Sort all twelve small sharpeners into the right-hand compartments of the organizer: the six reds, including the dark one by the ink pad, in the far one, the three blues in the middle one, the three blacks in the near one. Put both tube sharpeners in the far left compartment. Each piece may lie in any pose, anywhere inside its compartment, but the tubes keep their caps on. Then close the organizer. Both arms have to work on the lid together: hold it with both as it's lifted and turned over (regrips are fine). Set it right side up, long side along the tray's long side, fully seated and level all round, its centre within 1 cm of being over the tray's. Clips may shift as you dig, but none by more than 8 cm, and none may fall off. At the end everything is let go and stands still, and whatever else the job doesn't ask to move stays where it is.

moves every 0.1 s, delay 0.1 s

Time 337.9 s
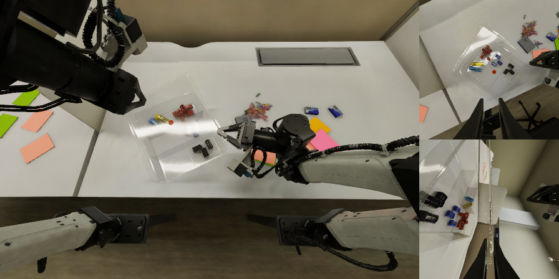C565 R503608304405509529487401489010 L459571301521589539589500454025

R506502505501505499491
R504502505500504499491
R503505504499503499491
R503507504498502499491
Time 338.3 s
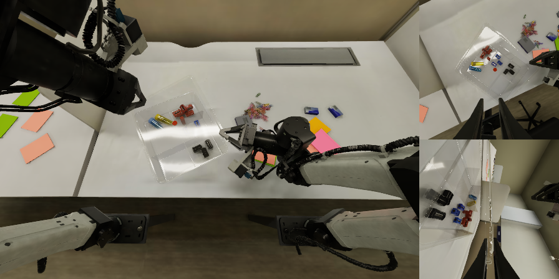C565 R504609305406511532485402490010 L459571301521590539589500454025

R502508503498502499491
R502508503498502499491
R502505503
R502503503
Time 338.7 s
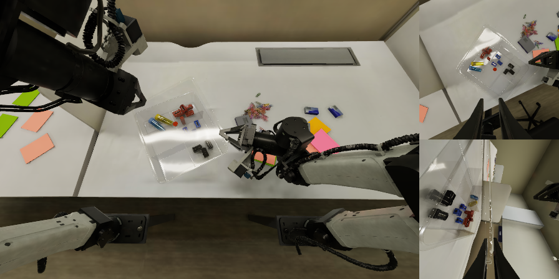C565 R504611305406512532484402491010 L459571301521590539589500454025

R502503503
R503503503
R502503503
R502503503
R502503503
R502503503
R502502503
R502501502
R502500502
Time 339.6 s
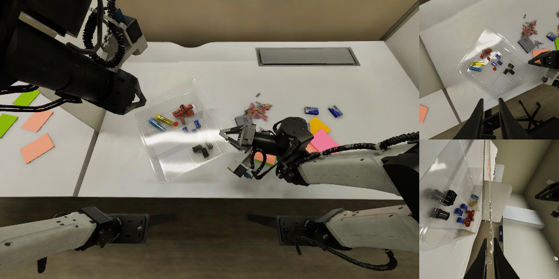C565 R504611305406513532484402492010 L459571301521590539589500454025

R502500501
R502500501
R502500501
R501499502
R501499502
R501499501
R501499501
R501499502
hold
R497501500500499500491
R493503499499498499491
R493506499
R495506501498499499491
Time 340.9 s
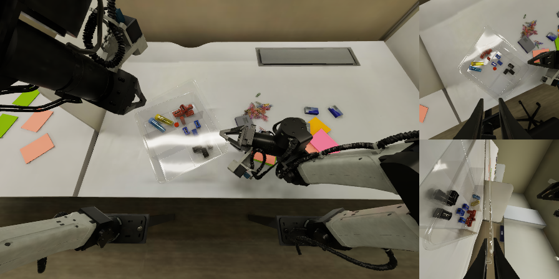C565 R504613305406514532483402493010 L459571301521590539589500454025

R495506501
R495505502499499499491
R495507502
R495509502498499498491
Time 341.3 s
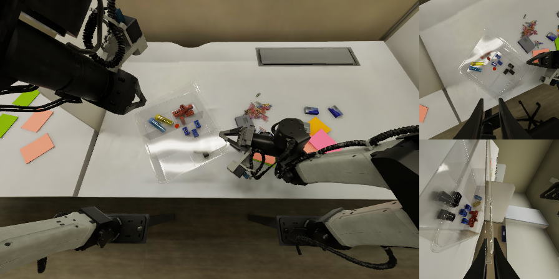C565 R504614305406515532483402495010 L459571301521590539589500454025

R495511502497499497491
R495510502497499497491
R496510501497499497491
R496510501497499497491
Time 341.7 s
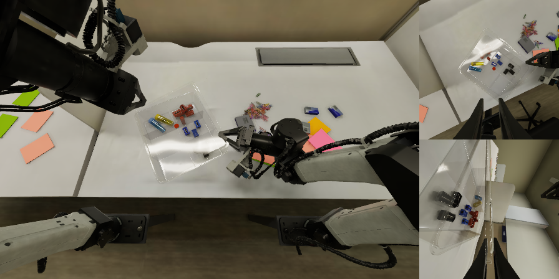C565 R504615306406514532483401496010 L459571301521590539589500454025

R496509501497499497491
R496509501497499497491
R497509500497499497491
R497509500497499497491
R497509500497499497491
R497509500497499497491
R497509500497499497491
R497509500497499497491
R498509500497500497491
R499509499498500498491
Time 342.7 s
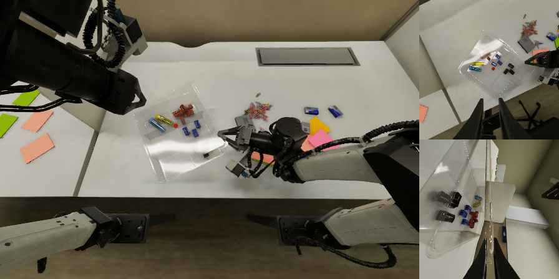C565 R503615306406515531483402496010 L459571301521590539589500454025

R500507498
R500506498
R500504498
R500504498
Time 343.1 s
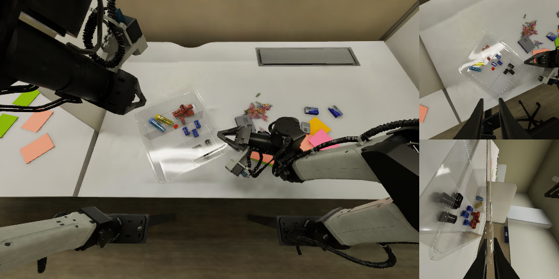C565 R503616306406516531483402499010 L459571301521590539589500454025

R500504498
R500504498
R500504498
R500504498
R500504499
R501504499
R501504499
R501504499
R502505497500500498491
R504506496
R505507496499501498491
R507508495
R507508495
R506508495
R506507496
R506507496
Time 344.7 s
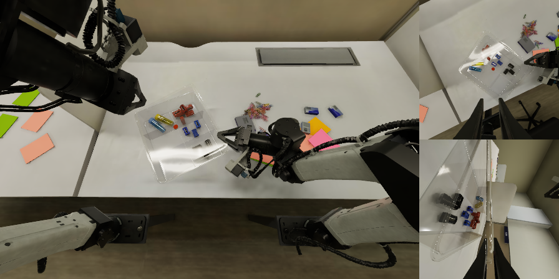C565 R503616306406516531483401499010 L459571301521590539589500454025

R506507496
R506507496
R506507496
R505507496
R503505497
R502504497
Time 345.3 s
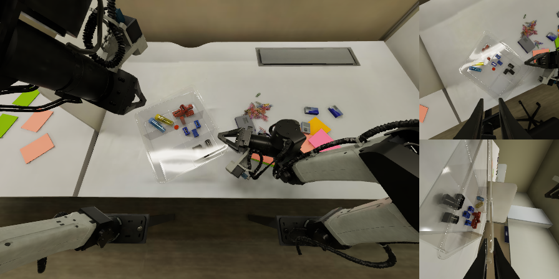C565 R503617305407516532483402499010 L459571301521590539589500454025

R502504497
R502504498
R502504498
R502504498
R502503498
R502503498
R502503498
R502503498
R502503498
R502503498
R501503499
R500503499
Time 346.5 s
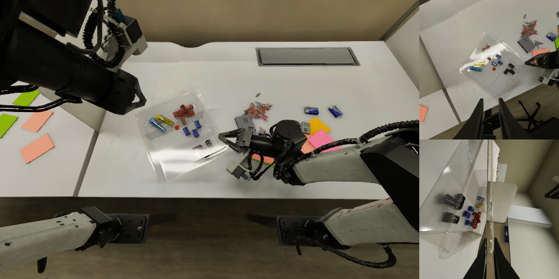C565 R504617305407516532482402498010 L459571301521590539589500454025

R500503500
R500503500
R500503500
R500503500
R500503500
R500503500
R501503498
R501502497
R501502496
R501502496500500500491
R501503497
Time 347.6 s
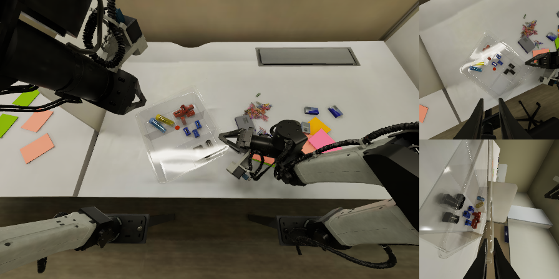C565 R504617304407517532482402498010 L459571301521590539589500454025

R500503497
R500502497
R500502498
R500502498
R500501498
R500501498
R500501498
R500501498
hold
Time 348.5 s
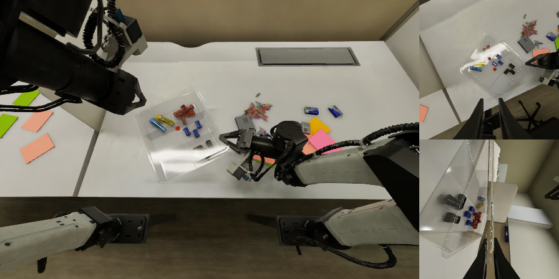C565 R504617304407517532481402497010 L459571301521590539589500454025

hold
R499500500497500502491
R499500501497500501491
R499500501497500501525
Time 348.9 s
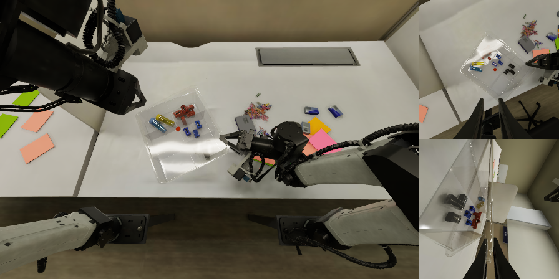C565 R505618304407517532481402496010 L459571301521590539589500454025

R499500501497500501525
R498497502497500503519
R496487505500501505500
R496488506499501505500
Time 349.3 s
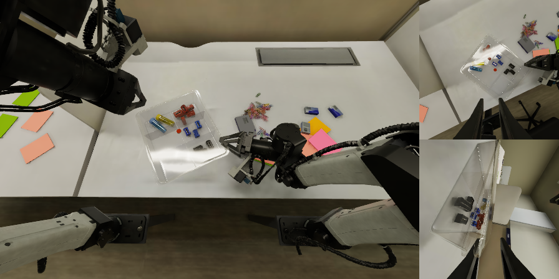C565 R505621302407521531477403497032 L459571301521590539589500454025

R497488506498501505500
R499490508499502505500
R501492509499503504500
R502494508498503503500
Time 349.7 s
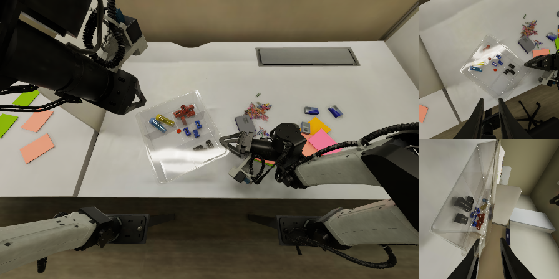C565 R505621302407521531477403496032 L459571301521590539589500454025

R503496507497503503500
R504497507496503503500
R504497507495504503500
R506497508495505504500
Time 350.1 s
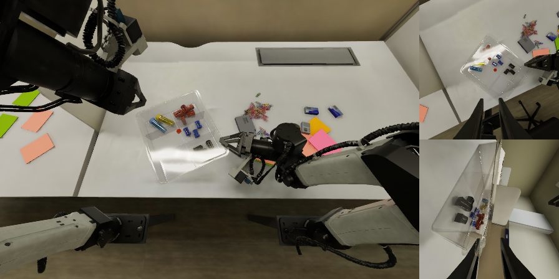C565 R506621302407521531476403494032 L459571301521590539589500454025

R506496508495505504500
R511496511494507504500
R515496513494508504500
R521494516495510504500
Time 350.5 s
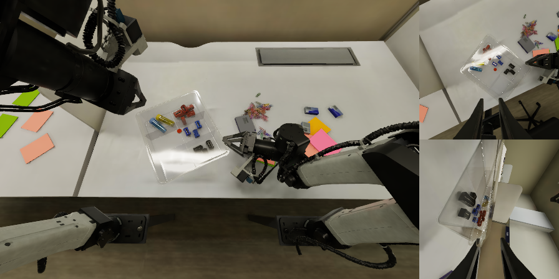C565 R508622303408521534476403495033 L459571301521590539589500454025

R525493518495512504500
R524482521499512506500
R519470523504511508500
R515465522507509509500
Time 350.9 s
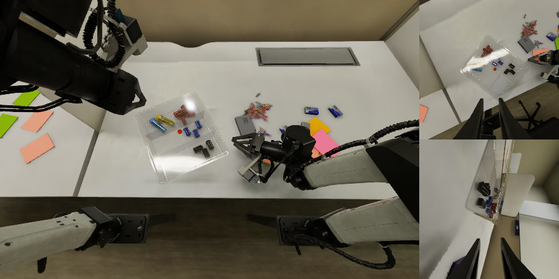C565 R518628306414529541471405507033 L459571301521590539589500454025

R512461520508508510500
R509461518509507510500
R506460517509506510500
R505459517510505510500
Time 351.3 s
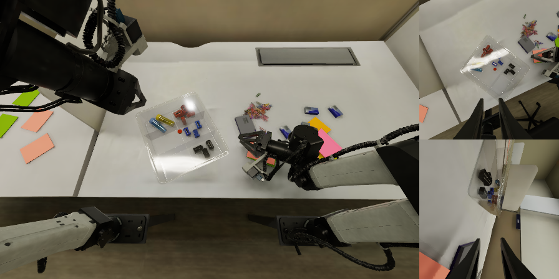C565 R523628308417529547471405509033 L459571301521590539589500454025

R505458518510505510500
R505458518510505510500
R503459516510504509500
R500460514510503509500
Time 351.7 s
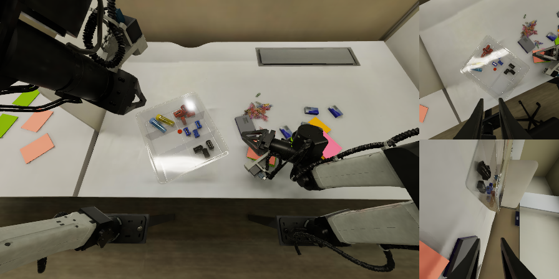C565 R525626310418528550472404508033 L459571301521590539589500454025

R499461513509502509500
R498463512508502509500
R498464512508502509500
R498465512508502509500
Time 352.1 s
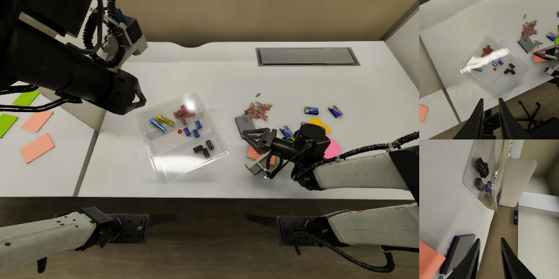C565 R525625310418527551472404506033 L459571301521590539589500454025

R498465512508502509500
R498465512508502509500
R498465512508502509500
R498465512508502509500
R498465512508502509500
R498467511507502509500
R498470511507502508500
R498475510506501507500
